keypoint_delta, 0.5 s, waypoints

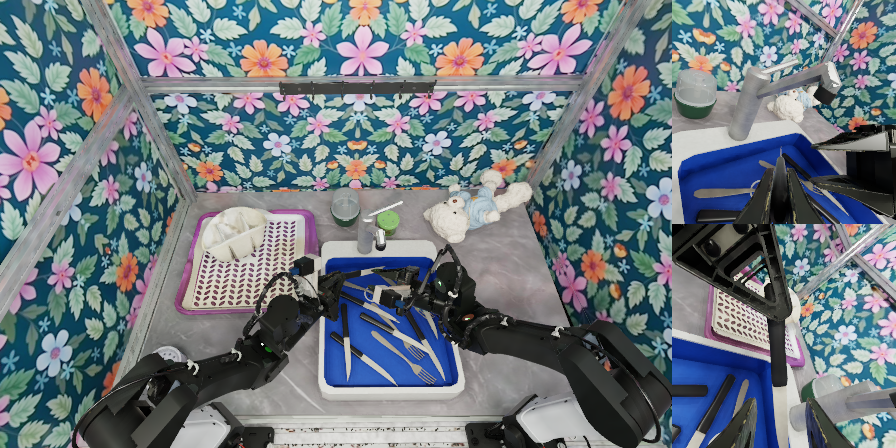R 84 717 412, -86 20 47, 20 -72 67, 36. L 3 694 406, 62 6 78, 73 -39 -56, 10. Camera 892, -1 78 63, 100 1 0

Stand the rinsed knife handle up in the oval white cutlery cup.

R490511474520529516537542534 L451455496474524519487515504
